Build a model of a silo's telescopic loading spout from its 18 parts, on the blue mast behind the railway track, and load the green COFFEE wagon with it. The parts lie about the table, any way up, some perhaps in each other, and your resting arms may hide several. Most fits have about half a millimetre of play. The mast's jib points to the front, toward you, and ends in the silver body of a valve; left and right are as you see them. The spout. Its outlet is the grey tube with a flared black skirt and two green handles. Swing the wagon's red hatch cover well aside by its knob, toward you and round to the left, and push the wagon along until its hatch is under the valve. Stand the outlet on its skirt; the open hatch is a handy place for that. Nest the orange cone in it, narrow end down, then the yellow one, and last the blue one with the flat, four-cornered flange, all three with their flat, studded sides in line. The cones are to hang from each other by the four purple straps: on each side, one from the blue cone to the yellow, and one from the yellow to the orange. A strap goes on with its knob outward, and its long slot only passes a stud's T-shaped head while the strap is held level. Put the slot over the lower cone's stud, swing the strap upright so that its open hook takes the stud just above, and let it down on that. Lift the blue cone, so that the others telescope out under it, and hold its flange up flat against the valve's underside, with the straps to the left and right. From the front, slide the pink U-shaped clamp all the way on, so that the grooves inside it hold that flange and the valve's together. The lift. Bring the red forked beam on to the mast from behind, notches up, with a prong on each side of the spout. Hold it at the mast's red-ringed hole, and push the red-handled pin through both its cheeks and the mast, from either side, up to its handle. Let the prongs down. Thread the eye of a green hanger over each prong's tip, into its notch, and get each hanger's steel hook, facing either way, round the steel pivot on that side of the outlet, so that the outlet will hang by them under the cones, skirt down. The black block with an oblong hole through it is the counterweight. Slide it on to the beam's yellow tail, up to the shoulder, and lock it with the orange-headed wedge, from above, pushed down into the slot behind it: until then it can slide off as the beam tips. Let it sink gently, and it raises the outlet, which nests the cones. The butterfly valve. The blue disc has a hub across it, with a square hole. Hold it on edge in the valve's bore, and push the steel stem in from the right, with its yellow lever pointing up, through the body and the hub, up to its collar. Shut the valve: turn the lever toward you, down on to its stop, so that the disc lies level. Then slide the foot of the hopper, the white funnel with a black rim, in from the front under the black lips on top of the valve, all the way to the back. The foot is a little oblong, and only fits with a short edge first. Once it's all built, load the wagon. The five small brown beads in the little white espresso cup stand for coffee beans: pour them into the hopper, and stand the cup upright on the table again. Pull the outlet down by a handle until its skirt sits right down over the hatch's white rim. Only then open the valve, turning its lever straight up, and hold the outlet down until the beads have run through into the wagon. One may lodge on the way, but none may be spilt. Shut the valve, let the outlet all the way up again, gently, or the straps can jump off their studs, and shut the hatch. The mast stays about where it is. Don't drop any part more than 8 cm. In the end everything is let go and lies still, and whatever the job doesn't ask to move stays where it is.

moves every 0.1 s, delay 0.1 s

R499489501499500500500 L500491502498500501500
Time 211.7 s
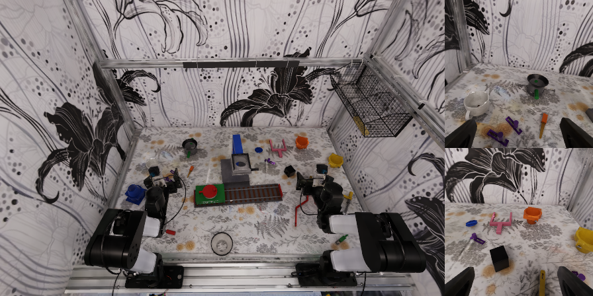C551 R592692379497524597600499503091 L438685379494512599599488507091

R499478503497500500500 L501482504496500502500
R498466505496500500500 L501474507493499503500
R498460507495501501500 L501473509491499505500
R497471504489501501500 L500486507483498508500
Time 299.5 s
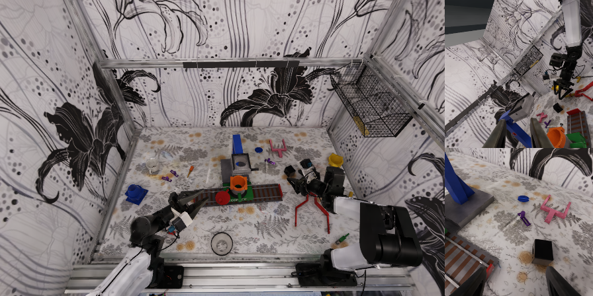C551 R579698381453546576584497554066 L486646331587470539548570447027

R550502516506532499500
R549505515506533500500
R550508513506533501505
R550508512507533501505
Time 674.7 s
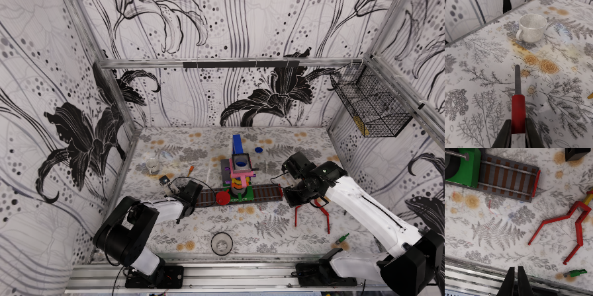C551 R563680340493598520595500531005 L439709364444557560573499568015

R527518500495492511500
R517511500497492509500
R514512500500491511506
R516513500501491512506
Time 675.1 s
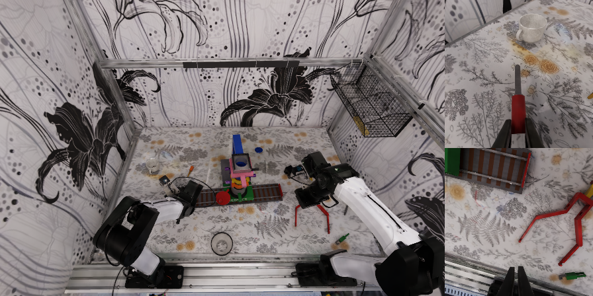C551 R573686340487598513594508532006 L439709364444557560573499568015

R525517500501494513500
R526518500503494513500
R524518501506492514500
R522517501508492514500
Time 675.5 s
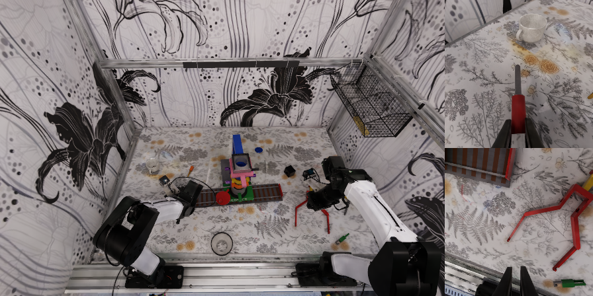C551 R585693340479597512594517531010 L439709364444557560573499568015

R523517502512492514505
R523519502515491514505
R520518502515491513500
R520518503520491511500
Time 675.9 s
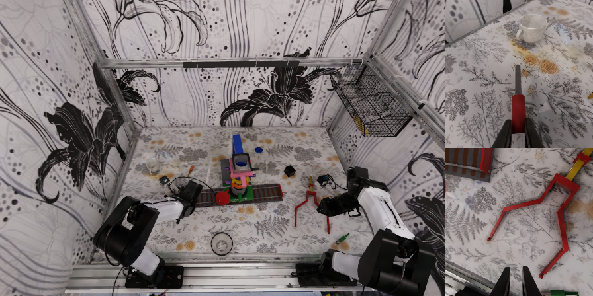C551 R596700338469593519592524531015 L439709364444557560573499568015

R520516505523490510500
R515512505522491508500
R512509507524490506500
R509506509526490504500
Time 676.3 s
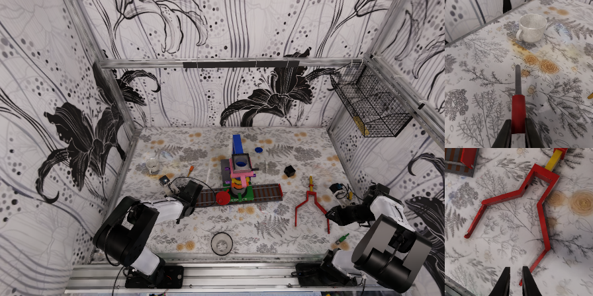C551 R605707337462587531590526536015 L439709364444557560573499568015

R508506507524492503500
R507504508524492502500
R505501509523492501500
R503499509522493501500
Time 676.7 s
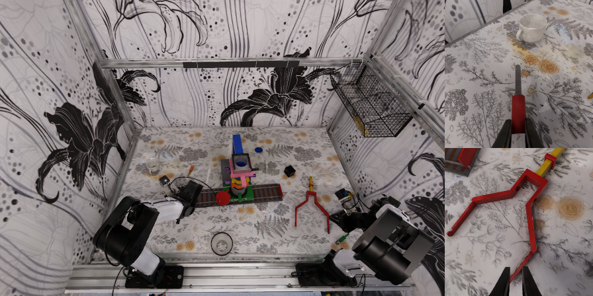C551 R610711337460580544588519544015 L439709364444557560573499568014

R501498508520494501500
R497496508515495501500
R498496507516496501500
R499496507518496500500
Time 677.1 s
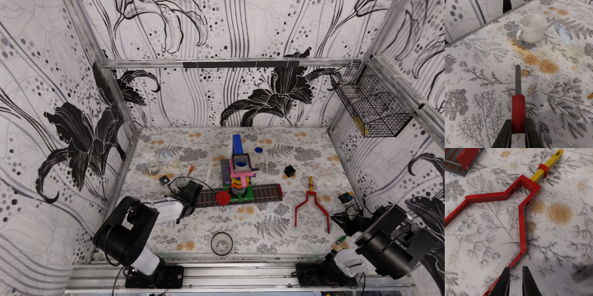C551 R613713338460575553586510550015 L439709364444557560573499568014

R500497505520497500500
R498496505517496501500
R496494506513497501500
R495493507510497502500
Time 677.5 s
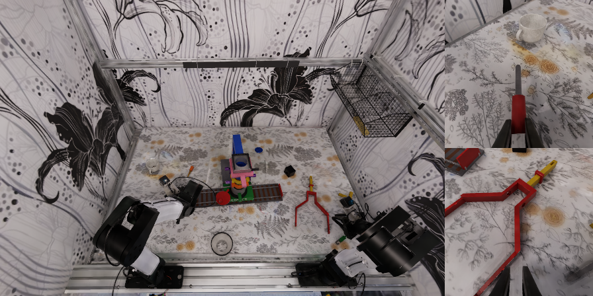C551 R615714339462569561585501552015 L439709364444557560573499568014

R493493505508498503500
R493493504506499504500
R492494503505499505500
R493495502504500505500
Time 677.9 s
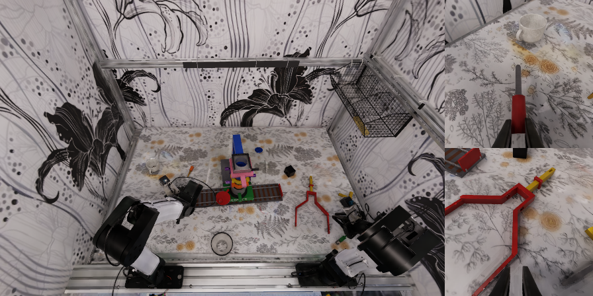C551 R615713340461567564584498554015 L439709364444557560573499568014

R495496501503500504500
R496498500501500503500
R497499499
R498500499
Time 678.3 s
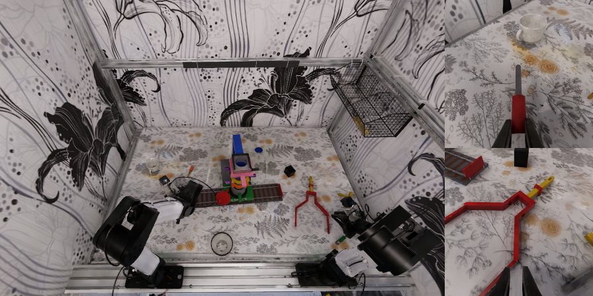C551 R614712340459563566584498554015 L439709364444557560573499568014

hold
hold
hold
hold
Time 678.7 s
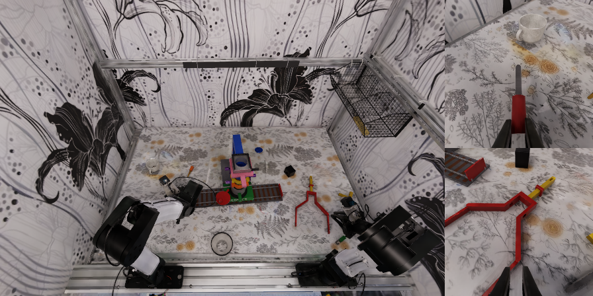C551 R613712340459563566584499554015 L439709364444557560573499568014

hold
R498506506
R495511511
R495513514
R498512514
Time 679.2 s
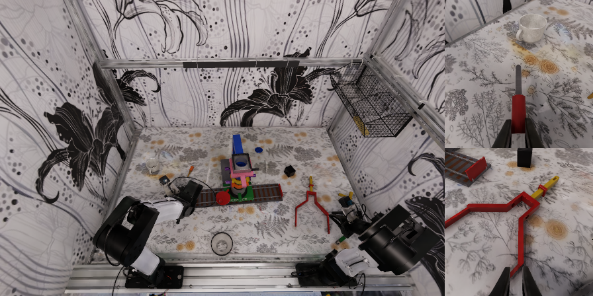C551 R611714341457563565584501555015 L439709364444557560573499568014

R504507512501502497500
R504506511502502497500
R503506510501502497500
R501507510501502497500
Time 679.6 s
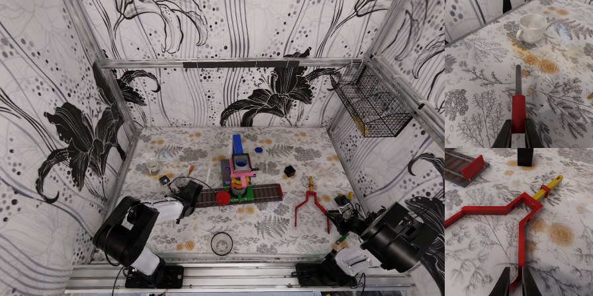C551 R610716344457562565584501554015 L439709364444557560573499568014

R501506510501501497500
R503506510501502497500
R504506510500502497500
R504505508500501497500
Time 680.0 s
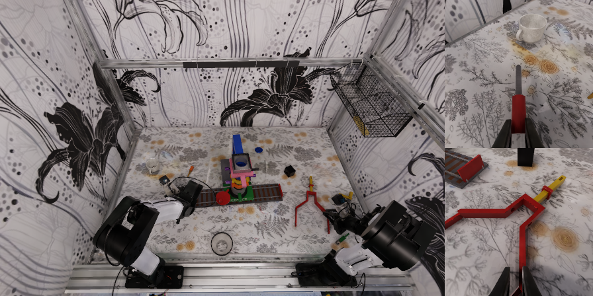C551 R609718346457562566584501554015 L439709364444557560573499568014

R504505505499501497500
R504505502499501497500
R504505501499501497500
R504505501498501497500
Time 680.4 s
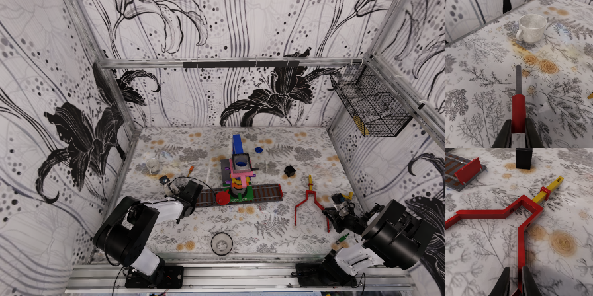C551 R609718347457561567584500554015 L439709364444557560573499568014

R504505501498501497500
R504505500498501497500
R503504499498501497500
R503504499498501498500
